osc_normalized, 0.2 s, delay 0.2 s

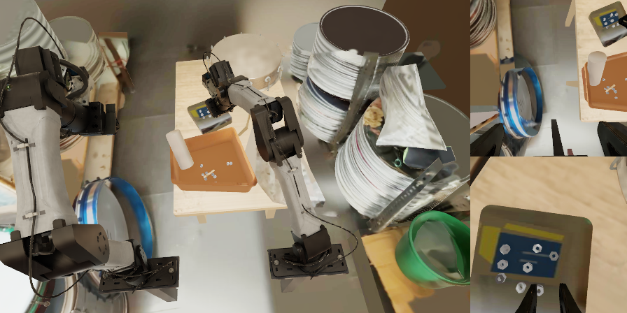R 549 -2 44, 45 27 -85, 51 -86 0, 23. L 277 274 306, 47 -1 -88, 0 -100 2, 92. Camera -174 -29 833, 54 -3 -84, -7 -100 -1

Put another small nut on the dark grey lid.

[0.001, 0.001, 0.003, 0.000, 0.000, 0.000, 0.49, 0.000, 0.000, 0.000, 0.000, 0.000, 0.000, -1.00]
